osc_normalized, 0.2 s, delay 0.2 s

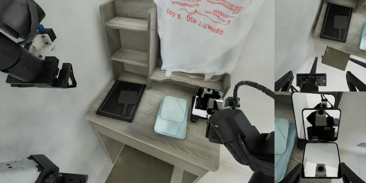R 208 -255 94, 77 -14 -62, -15 -99 3, 67. L 186 250 302, 46 -1 -89, -1 -100 1, 93. Camera -81 -2 553, 70 8 -71, 8 -100 -4

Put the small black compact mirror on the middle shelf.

[0.101, 0.250, 0.155, -0.011, -0.007, 0.086, -0.21, 0.000, 0.000, 0.000, 0.000, 0.000, 0.000, -1.00]
